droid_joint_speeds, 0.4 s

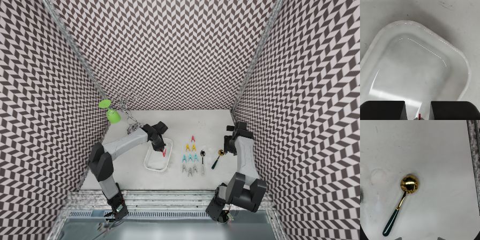R joints -68 77 66 -62 -1 -9, 228 -385 137, 28 -8 -96, -18 -98 3, 49. L joints 14 105 86 -58 -7 -61, 272 48 98, 24 -5 -97, 34 -93 14, 3. Camera -113 -88 881, 64 2 -77, 0 -100 -2

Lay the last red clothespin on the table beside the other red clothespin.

[0.00, 0.00, 0.00, 0.00, 0.00, 0.00, 0.35, -0.01, 0.03, 0.03, 0.00, 0.00, 0.03, 1.00]
